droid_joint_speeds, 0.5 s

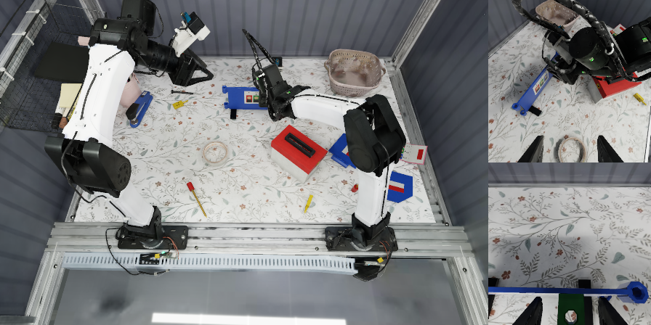R joints 38 113 81 -14 30 26, 463 -60 118, 78 -2 -63, -2 -100 1, 45. L joints -8 93 107 -72 45 39, 342 135 328, 28 -75 -60, -89 -44 13, 44. Camera -196 23 840, 47 2 -88, 1 -100 -1

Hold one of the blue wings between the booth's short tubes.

[0.11, -0.25, -0.07, -0.23, 0.07, 0.10, 0.49, 0.00, 0.00, 0.00, 0.00, 0.00, 0.00, 0.52]
